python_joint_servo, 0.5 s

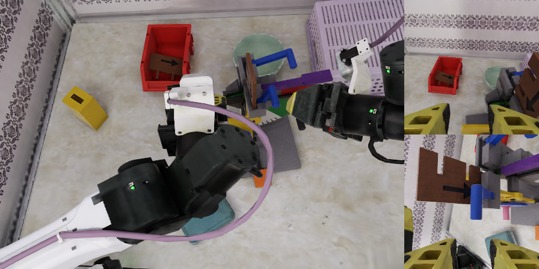R joints 29 74 76 -38 -29 47, 279 -53 317, 37 77 -51, 15 -60 -79, 28. L joints -62 74 78 -44 -59 -36, 277 102 348, 94 8 -33, 8 -100 -1, 32. Camera -2 15 853, 40 14 -91, 6 -99 -13
right.servo_j([0.512, 1.292, 1.334, -0.669, -0.514, 0.820])
right.gripper.move(0.028)
left.servo_j([-1.077, 1.294, 1.361, -0.771, -1.030, -0.625])
left.gripper.move(0.032)

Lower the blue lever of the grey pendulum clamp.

right.servo_j([0.507, 1.313, 1.359, -0.670, -0.487, 0.847])
